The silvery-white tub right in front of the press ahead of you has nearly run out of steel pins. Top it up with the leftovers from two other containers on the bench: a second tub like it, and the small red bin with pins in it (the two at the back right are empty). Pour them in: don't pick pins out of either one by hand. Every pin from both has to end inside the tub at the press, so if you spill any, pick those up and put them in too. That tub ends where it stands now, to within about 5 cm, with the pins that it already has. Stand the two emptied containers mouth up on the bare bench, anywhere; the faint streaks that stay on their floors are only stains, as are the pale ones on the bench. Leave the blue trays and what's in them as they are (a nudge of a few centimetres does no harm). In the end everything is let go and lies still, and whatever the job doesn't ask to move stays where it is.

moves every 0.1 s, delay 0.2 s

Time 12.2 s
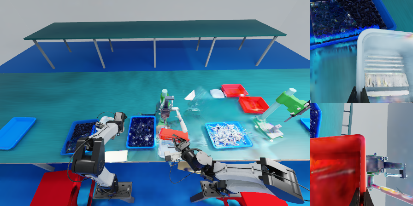C548 R518661331446490584494401484006 L407698359433569527522484596006

R495523490503495488495
R495521491502495489495
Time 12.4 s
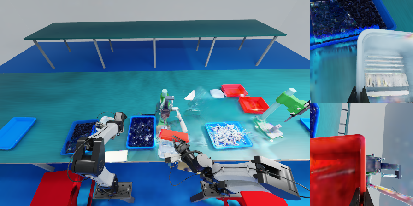C548 R518662330446488583491402480006 L407698359433569527522484596006

R495520491501494491495
R494519491501494491495
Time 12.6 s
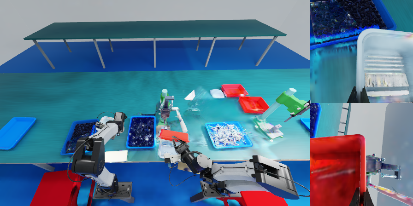C548 R518662330447488584489403479006 L407698359433569527522484596006

R494520490501494491495
R494515492501494493495
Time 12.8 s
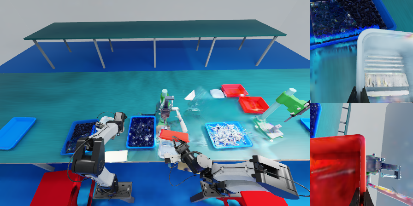C548 R518663330447488584488403478006 L407698359433569527522484596006

R495508494501495496495
R496502496500496499495
